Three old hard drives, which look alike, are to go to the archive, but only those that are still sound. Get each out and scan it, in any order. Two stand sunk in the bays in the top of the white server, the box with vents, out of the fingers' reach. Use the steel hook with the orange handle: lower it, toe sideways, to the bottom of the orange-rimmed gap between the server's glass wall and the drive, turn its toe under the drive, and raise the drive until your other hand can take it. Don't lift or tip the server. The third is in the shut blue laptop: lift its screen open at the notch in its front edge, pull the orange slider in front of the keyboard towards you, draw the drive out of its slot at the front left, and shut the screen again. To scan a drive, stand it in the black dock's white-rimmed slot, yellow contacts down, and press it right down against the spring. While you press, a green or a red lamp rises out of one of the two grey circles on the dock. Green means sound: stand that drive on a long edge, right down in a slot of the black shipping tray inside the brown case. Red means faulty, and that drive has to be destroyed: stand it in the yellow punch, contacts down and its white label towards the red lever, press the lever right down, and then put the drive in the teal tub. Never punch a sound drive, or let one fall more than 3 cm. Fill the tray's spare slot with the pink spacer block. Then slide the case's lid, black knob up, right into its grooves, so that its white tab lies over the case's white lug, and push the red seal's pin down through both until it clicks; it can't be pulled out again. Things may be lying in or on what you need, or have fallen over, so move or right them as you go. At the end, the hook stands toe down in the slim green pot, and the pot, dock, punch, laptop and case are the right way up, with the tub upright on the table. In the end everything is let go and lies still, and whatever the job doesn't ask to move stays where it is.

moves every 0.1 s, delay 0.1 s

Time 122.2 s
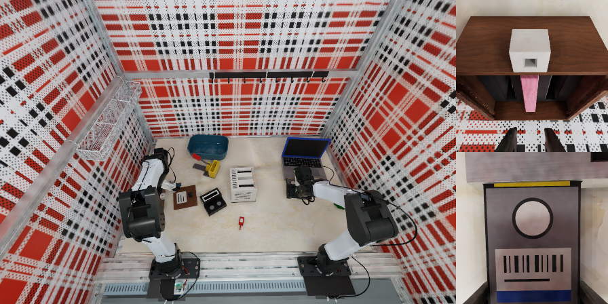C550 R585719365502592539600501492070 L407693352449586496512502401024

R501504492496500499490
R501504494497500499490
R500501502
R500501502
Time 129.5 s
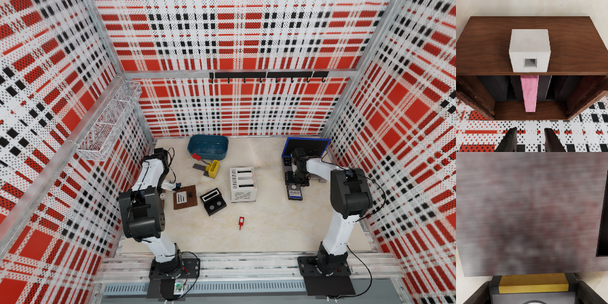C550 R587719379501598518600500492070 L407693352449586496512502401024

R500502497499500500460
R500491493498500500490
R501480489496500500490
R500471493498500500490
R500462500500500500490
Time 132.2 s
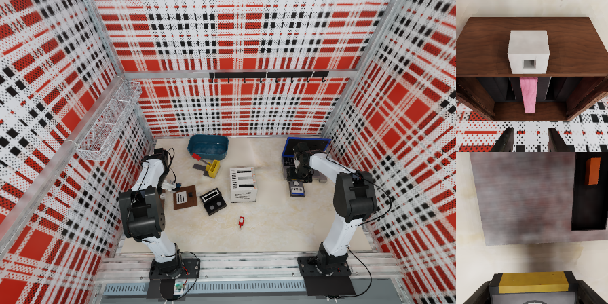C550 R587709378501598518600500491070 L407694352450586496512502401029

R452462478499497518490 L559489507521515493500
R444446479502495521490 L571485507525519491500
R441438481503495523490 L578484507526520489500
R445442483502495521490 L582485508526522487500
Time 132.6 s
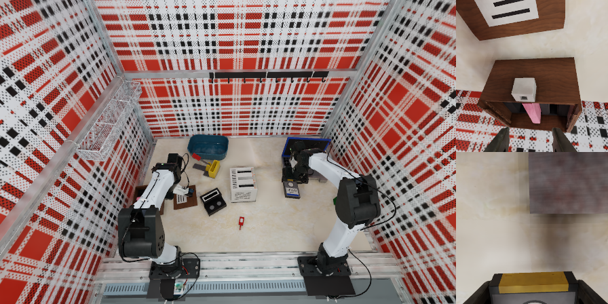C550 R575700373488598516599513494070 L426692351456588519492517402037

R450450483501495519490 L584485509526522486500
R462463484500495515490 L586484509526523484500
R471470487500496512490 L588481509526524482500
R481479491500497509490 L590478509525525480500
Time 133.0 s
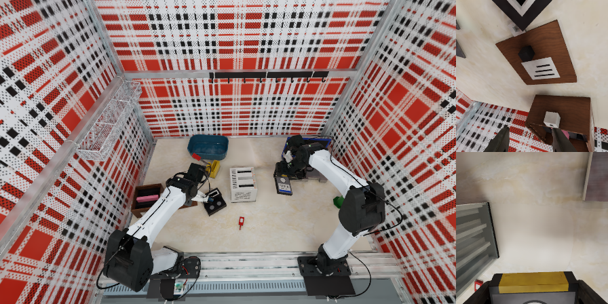C550 R562687370473595518596528499070 L453689350475584548468539414037

R486483494500498507490 L592476508525526478500
R490487495501498506490 L594473507524527477500
R491487496501498505490 L596471505524529475500
R491488497502498505490 L597467504524530474500
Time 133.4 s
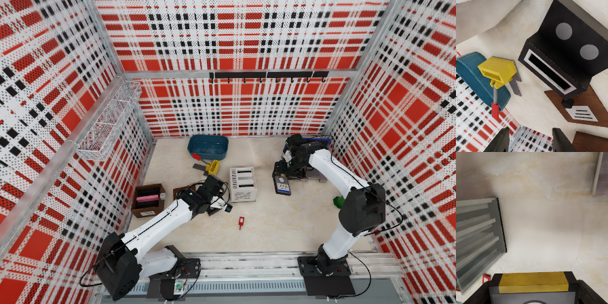C550 R560685369471594516595530499070 L476687349501576565453557433037

R491488497502498505490 L598463501524532473500
R492489498502498505490 L599460499523533472500
R494492499501499503490 L600460497522534472500
R497496500 L596464494520533473500
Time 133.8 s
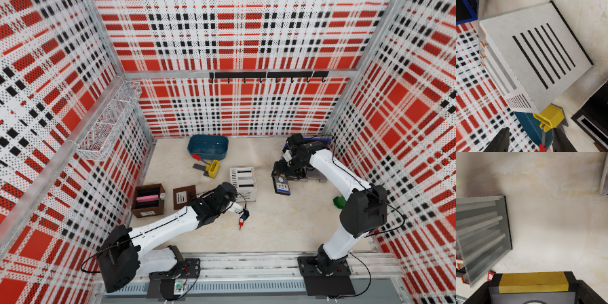C550 R559683368467593517594533500070 L506683348540559570449578463037

L593465491519533474500
L582468491517529476500
R501502500 L573470492515526478500
L557470494513520481500
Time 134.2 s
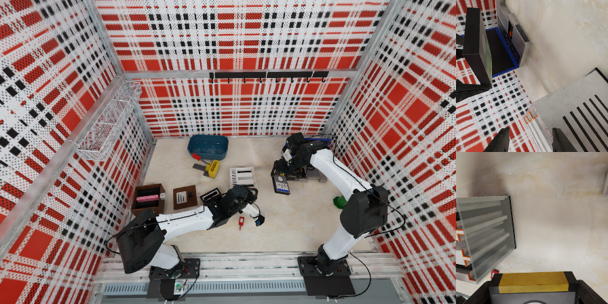C550 R558682368466592517594534501070 L530684346566545560454587485037

L546468496511516483500
L533463498510511485500
L525462499509508486500
L518466498507506488500
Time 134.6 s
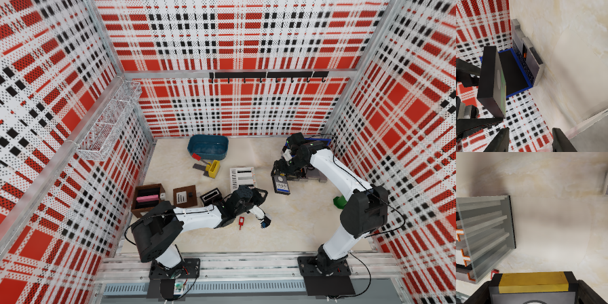C550 R558682368466592517594534501070 L539685345575539553458590493037

L515470498506505490500
L514473499505504491500
L513473499505503491500
L512476500505503492500
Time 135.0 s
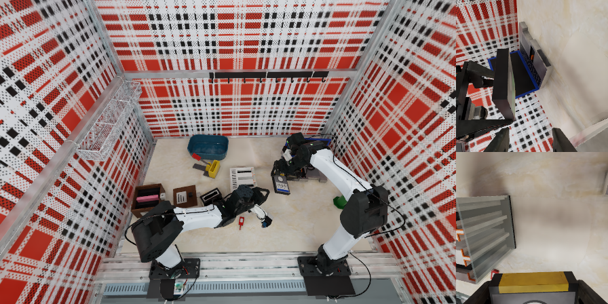C550 R558682368466592517594534501070 L541682345578535552461592497037

L508484499503502494500
L504492500502501497500
L501498500
hold
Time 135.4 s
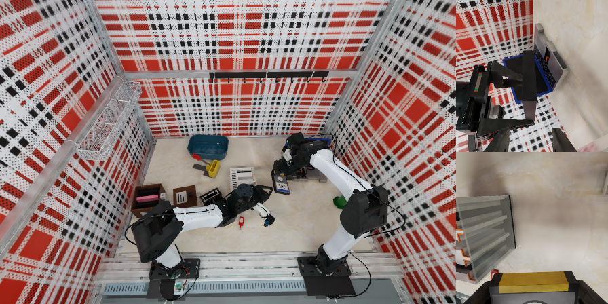C550 R558682368466592517594534501070 L544676345582528551467594501037

hold
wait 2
L507504507
L512505512
L513505513
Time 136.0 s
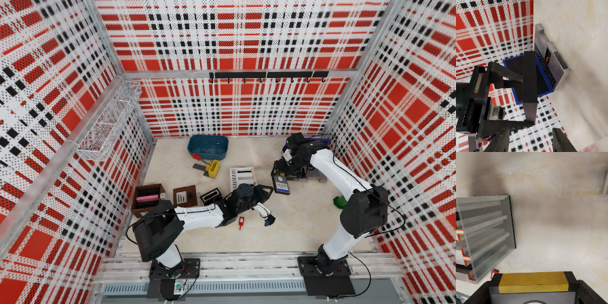C550 R558682368466592517594534501070 L545677346582528551467594501037

L511503512
L510501509
L510501509
L508501508
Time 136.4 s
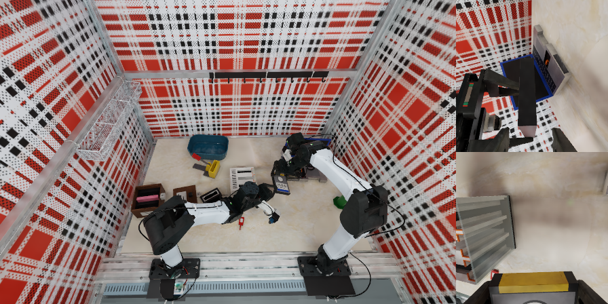C550 R558682368466593517594534501070 L550679348582529550466594501037

L505500506
L505500506
L506500506
L507501507
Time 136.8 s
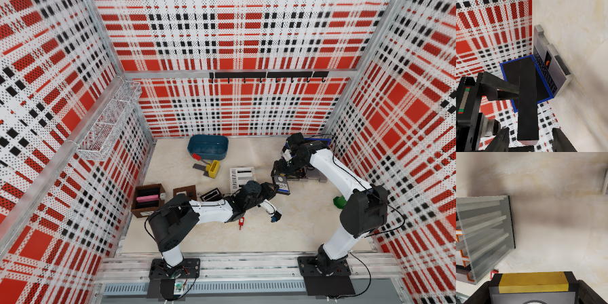C550 R558682368466593517594534501070 L552680350582528550466594501037

L505502506
L502501505
L500500503
L499498503
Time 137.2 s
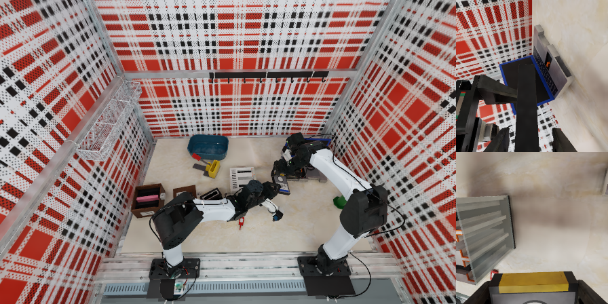C550 R558682368466593517594534501070 L554681351582529550466594501037

L499498503
L499498503
L499499502
L499500502499499500464
L499500501499499500464
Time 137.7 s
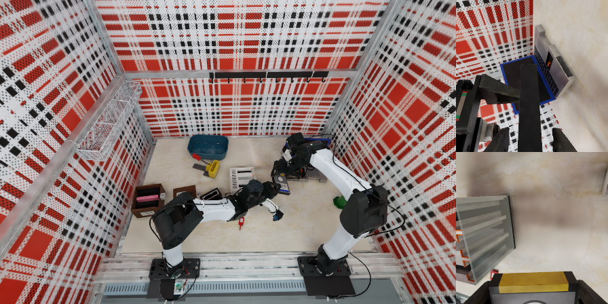C550 R558682368466593517594534501070 L554680351582528550467594501026

L499500501499499500485
L499500501500499500486
L499500501500499500486
L499500501500499500486
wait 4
R500500499500500500522
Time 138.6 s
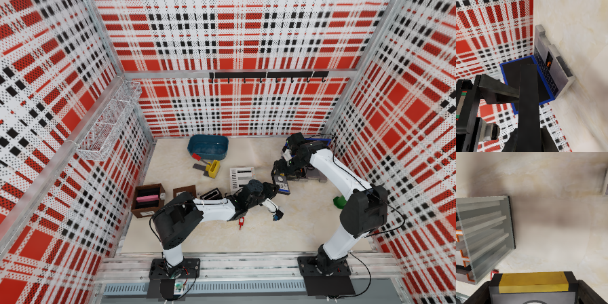C550 R558682368466593517594534501070 L554680351582528550467594501015

R500500500500500500522
R500500500500500500519
hold
hold
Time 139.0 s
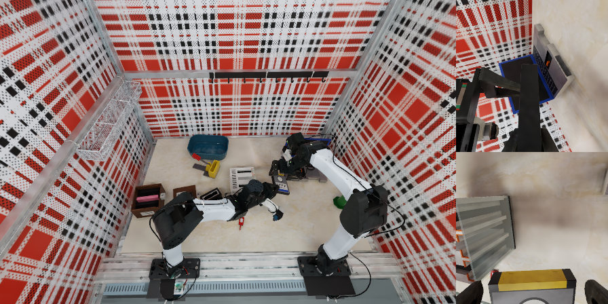C550 R558682368466593517594534501090 L554681351581529551467594500015

hold
R506492493498500500500
R511484485495499499500
R514471485497499499500
R515462488499499500500
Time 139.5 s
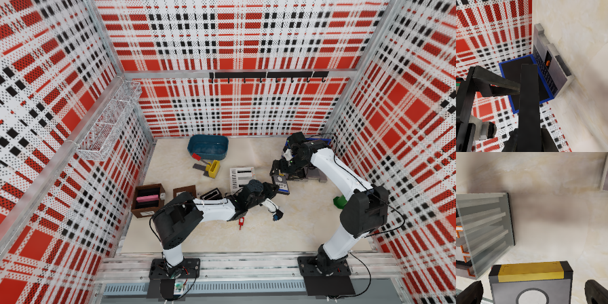C550 R559680367467593515594534500090 L554681351581529551466594500015

R513463492501499501500
R511467493502499501500
R506480492
R503489491
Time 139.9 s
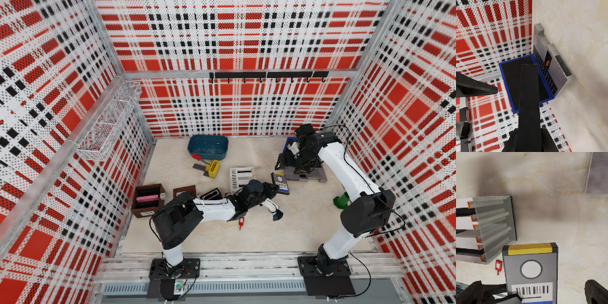C550 R563669368467593518594533499090 L554681351581529551466594500015

R501495491
R501495493
R500495495
R500494495
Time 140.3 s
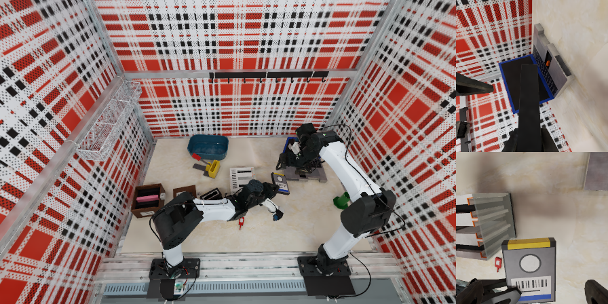C550 R563669367468593517594533499090 L554681351581529551466594500015

R500494496
R500495497
R500497498
hold
